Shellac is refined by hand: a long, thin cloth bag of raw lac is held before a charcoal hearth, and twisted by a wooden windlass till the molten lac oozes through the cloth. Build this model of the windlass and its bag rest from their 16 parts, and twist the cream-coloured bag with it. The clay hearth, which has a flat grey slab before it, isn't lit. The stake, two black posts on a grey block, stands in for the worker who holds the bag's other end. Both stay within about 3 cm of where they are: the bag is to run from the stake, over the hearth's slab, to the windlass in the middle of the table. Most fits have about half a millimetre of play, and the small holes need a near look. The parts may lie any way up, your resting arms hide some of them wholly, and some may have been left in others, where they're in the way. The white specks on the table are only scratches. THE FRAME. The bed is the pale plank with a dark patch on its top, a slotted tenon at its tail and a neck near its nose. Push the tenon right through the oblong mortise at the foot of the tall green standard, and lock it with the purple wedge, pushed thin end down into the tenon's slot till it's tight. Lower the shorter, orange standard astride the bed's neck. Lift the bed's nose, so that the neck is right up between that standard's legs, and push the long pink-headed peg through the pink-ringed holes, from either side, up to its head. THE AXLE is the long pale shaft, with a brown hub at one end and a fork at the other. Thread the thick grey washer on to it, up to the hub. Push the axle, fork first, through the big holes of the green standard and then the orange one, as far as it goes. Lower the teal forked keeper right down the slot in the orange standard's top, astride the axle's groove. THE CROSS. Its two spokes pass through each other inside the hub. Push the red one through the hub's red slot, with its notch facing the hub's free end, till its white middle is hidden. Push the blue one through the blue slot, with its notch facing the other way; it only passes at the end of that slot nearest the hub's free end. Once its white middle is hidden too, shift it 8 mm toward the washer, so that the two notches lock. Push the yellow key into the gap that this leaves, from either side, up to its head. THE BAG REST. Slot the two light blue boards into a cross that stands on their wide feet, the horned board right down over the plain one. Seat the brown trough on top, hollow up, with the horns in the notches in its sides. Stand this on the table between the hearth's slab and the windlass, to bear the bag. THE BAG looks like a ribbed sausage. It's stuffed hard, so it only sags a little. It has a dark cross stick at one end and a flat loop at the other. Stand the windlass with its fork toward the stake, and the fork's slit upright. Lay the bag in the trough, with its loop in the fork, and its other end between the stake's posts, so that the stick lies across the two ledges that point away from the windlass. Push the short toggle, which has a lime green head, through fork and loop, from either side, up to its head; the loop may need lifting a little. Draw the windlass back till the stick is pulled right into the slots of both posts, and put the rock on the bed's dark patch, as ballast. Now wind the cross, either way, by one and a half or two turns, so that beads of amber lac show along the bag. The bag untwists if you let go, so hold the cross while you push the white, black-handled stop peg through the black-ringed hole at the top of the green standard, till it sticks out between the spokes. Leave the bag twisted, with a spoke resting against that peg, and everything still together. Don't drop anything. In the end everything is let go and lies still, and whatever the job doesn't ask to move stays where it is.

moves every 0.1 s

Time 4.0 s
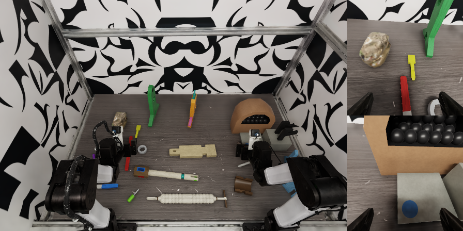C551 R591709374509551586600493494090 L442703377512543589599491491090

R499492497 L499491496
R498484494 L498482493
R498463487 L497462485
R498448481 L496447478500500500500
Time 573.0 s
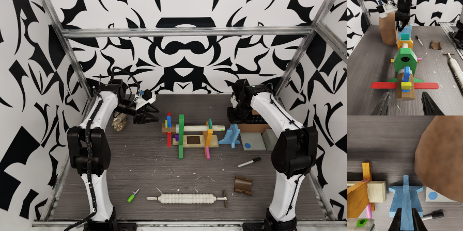C551 R572687388499598520600501502012 L483662379591542502502500400043

R500513500
R500514500501500500490
R500515500
R500514501
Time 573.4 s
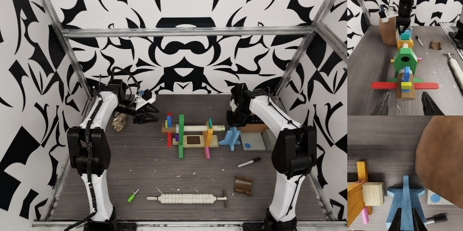C551 R572693387499598519600501502012 L483662379591542502502500400043

R499511503
R499507503
R499506503
R499506503
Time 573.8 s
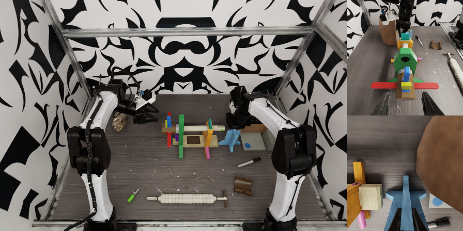C551 R572696387499598520600501502012 L483662379591542502502500400043

R500505503
R500504503
R500504503
R500505502
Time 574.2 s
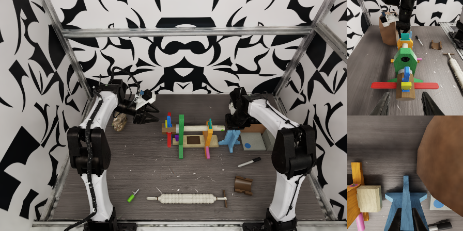C551 R572697387499598520600501502012 L483662379591542502502500400043

R500506502
R500505502
R500505502
R500505503
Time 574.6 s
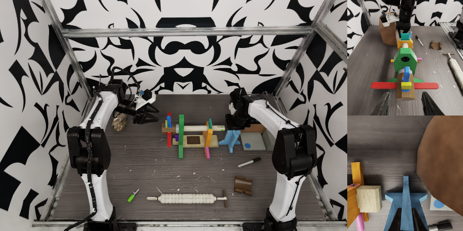C551 R572697387499598521600501502012 L483662379591542502502500400043

R500505503
R500505503
R500505503
R500504502
R500504502
R500504502
R500504502
R500504502
R500504502
R499504502
R500503501
R500501500
R500501500500500500515
R500501500500500500515
R500501500500500500513
R501500497
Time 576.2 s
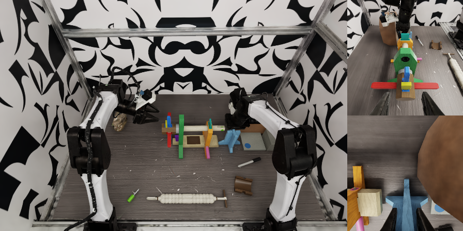C551 R571698389498597524600501502025 L483662379591542502502500400043

R501500494
R501500494497500499500
R501496494497500499500
R501491496
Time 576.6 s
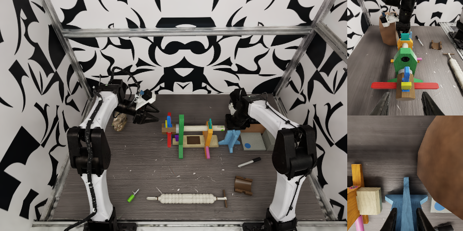C551 R572698387499598521600501502025 L483662379591542502502500400043

R501480499
R501469503
R501464503
R502464501
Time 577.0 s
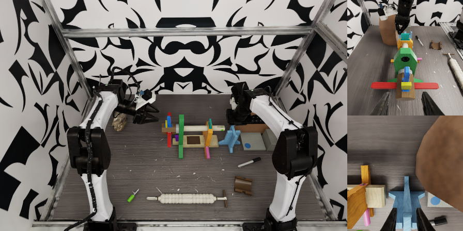C551 R571689389498597524600501502025 L483662379591542502502500400043

R503479497
R503491495496500499500
R502501494496500499500
R502502497
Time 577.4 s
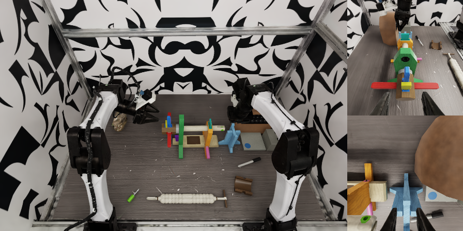C551 R572685388499598522600501502025 L483662379591542502502500400043

hold
R502499501
R501498502
R500498502
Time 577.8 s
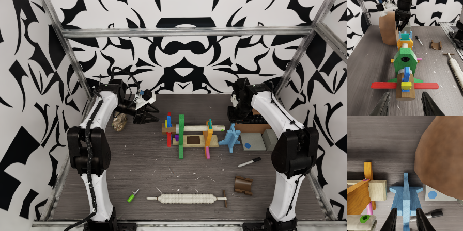C551 R572685388499598521600501502025 L483662379591542502502500400043

R500498501
hold
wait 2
R499490498
R499481495
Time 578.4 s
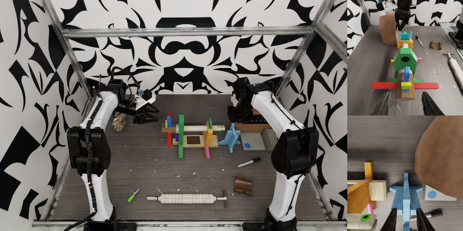C551 R572684388499598521600501502025 L483662379591542502502500400043

R499464486
R501453476
R502468463499503500514
R503483453500504500514
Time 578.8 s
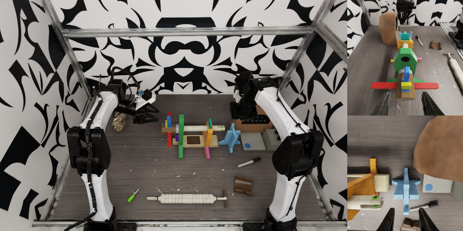C551 R572675383499598520600501502035 L483662379591542502502500400043

R503498449500506500508
R504508455502507500512
R503513464504507500511
R502516468505507500506
